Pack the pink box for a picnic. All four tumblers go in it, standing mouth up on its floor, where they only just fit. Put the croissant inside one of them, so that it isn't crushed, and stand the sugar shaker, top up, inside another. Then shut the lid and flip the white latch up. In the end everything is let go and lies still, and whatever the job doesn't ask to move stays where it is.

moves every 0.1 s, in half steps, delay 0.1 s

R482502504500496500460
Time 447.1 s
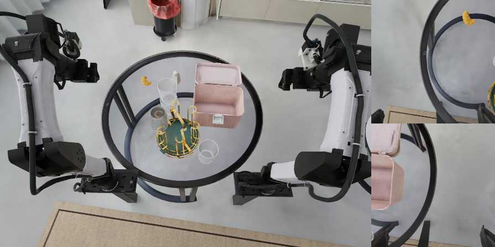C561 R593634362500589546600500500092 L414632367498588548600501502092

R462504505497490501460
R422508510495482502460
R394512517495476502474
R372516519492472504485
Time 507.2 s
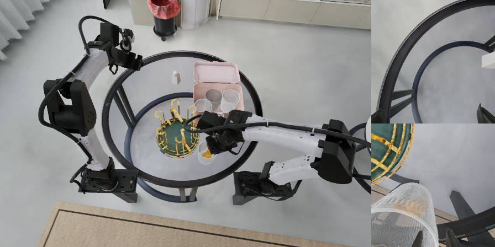C561 R532688326496599515595499530022 L441664419520576561595499470091

R500498500500500500479 L532510505499502502460
R500500500500498500493 L566520511497504501480
R503502503501498498493 L586528516
R503502503501498498493 L608534520497500503500
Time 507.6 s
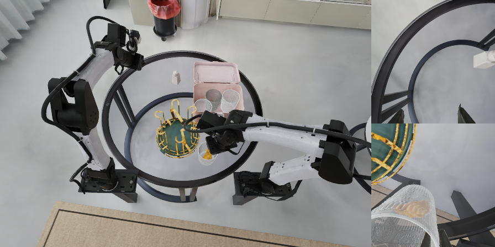C561 R532688326495599515596500530008 L450666419523577559594498466052

L618538522499498504500
R498474506502500501493 L619538524501498503500
R493446508503500503493 L617538524
R495426513504500506493 L594544528503492503500
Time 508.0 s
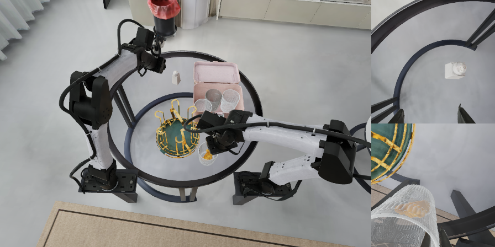C561 R533687325497599514595498530008 L473673421526579556592497460051

R491414524510502514493 L574550529506492502500
R507394532510504519493 L537548528504490501500
R526374539511508521493 L510544525503490503500
R528358553514510524493 L494522521503490503500
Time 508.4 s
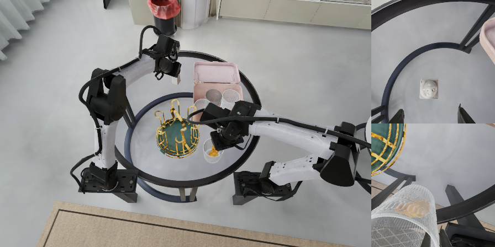C561 R539674327499599514596497526008 L487682425526578556592497460051

R525354560516508527493 L492506516503492503500
R523364577516510525493 L493496512504494501500
R523372589516510521493 L492498510504496501500
R521400612512512513493 L491502507
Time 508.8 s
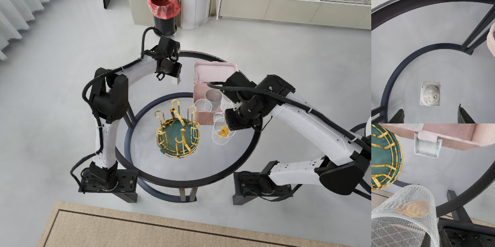C561 R546653339492597521599505515008 L487683426526578557592498462051

R517430628508512507493 L492502505
R516466638502512501493 L492502505
R515484640499512497493 L492502504
R510502623495510496493 L495504502
